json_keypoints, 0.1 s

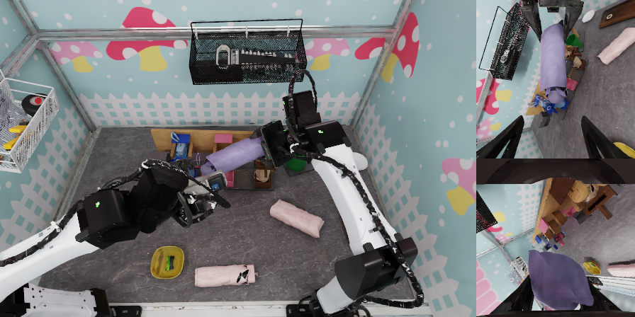R 362 -122 313, 45 57 -69, -61 -36 -70, 56. L 247 27 334, 78 -36 -51, -62 -35 -70, 80. Camera -116 -70 882, 61 0 -79, -1 -100 0
{"right": {"points": [307.7, -190.2, 395.5, 385.4, -108.5, 339.6, 338.7, -136.3, 286.0]}, "left": {"points": [153.6, 70.6, 395.6, 216.1, 10.0, 299.1, 278.2, 44.5, 369.4]}}

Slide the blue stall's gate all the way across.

{"right": {"points": [309.0, -189.4, 395.6, 375.0, -114.9, 326.0, 352.5, -128.3, 300.1]}, "left": {"points": [157.0, 68.2, 394.0, 219.9, 7.3, 297.9, 281.6, 41.9, 368.3]}}
